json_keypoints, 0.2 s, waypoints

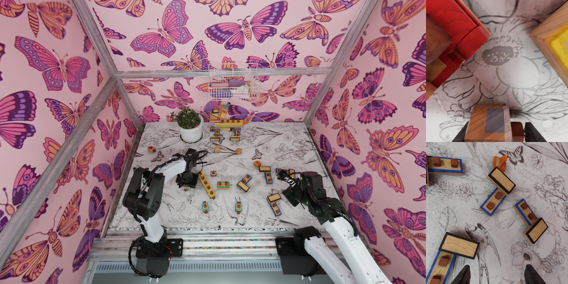R 214 -267 148, 64 11 -76, 55 -75 35, 49. L 285 196 22, 1 0 -100, -23 -97 0, 46. Camera -121 59 908, 62 1 -79, -1 -100 -2
{"right": {"points": [136.9, -280.7, 238.8, 194.7, -241.3, 135.4, 232.8, -293.4, 159.8]}, "left": {"points": [283.9, 195.4, 141.8, 277.3, 163.6, 21.7, 292.2, 227.5, 21.9]}}

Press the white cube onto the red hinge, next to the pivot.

{"right": {"points": [136.8, -280.7, 238.8, 194.5, -241.0, 135.3, 233.0, -293.6, 160.1]}, "left": {"points": [283.9, 195.3, 141.8, 282.1, 185.1, 21.8, 286.9, 205.5, 21.8]}}
